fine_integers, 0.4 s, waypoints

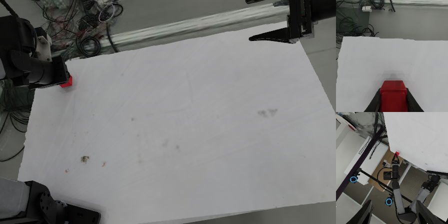R 414 -38 236, 0 90 -44, -82 -26 -51, 64. L 346 446 44, 46 19 -87, 40 -91 1, 31. Camera 57 -4 562, 40 21 -89, 24 -96 -12
41351,-3782,23627,-18489,9578,6012,6388,34639,44585,4373,-28811,-6125,-7693,3076

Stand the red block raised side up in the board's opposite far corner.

41341,-3776,23641,-18484,9571,6021,6386,33869,45017,2998,-28780,-6351,-7455,1522
